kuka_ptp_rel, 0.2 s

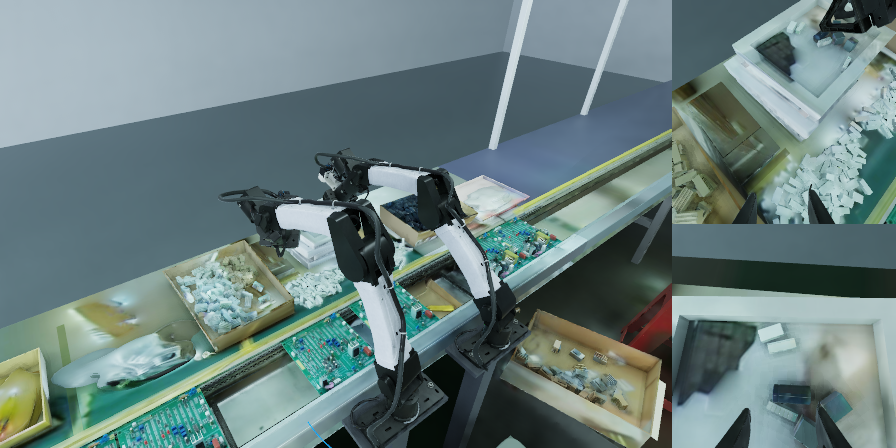R joints 6 139 128 -40 -1 1, 620 -84 126, 63 11 -77, 11 -99 -5, 42. L joints 11 112 94 -42 36 42, 487 152 173, 51 -50 -70, -67 -74 4, 33. Camera -310 550 824, 67 -48 -56, -58 -82 0

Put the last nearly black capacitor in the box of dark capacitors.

R: PTP_REL {A1 0.23, A2 0.87, A3 -0.33, A4 1.30, A5 -0.27, A6 -0.23}
R: GRIP(42.7)
L: PTP_REL {A1 0.01, A2 0.08, A3 0.04, A4 0.34, A5 0.02, A6 -0.22}
L: GRIP(31.6)
